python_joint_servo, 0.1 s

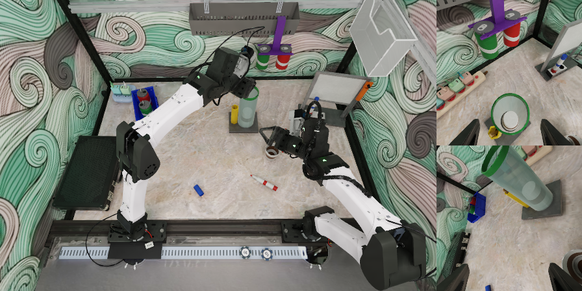R joints 14 55 32 -6 -23 39, 291 -164 187, 68 58 -44, 14 -70 -70, 83. L joints -41 117 118 -32 0 0, 449 -81 289, 64 -55 -53, -65 -76 0, 63. Camera -157 2 876, 51 2 -86, 0 -100 -2
right.servo_j([0.236, 0.961, 0.557, -0.101, -0.406, 0.681])
right.gripper.move(0.083)
left.servo_j([-0.714, 2.046, 2.054, -0.564, -0.004, 0.003])
left.gripper.move(0.063)

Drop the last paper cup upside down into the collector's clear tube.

right.servo_j([0.280, 0.943, 0.572, -0.247, -0.238, 0.482])
right.gripper.move(0.080)
left.servo_j([-0.713, 2.037, 2.034, -0.585, -0.002, 0.001])
left.gripper.move(0.064)
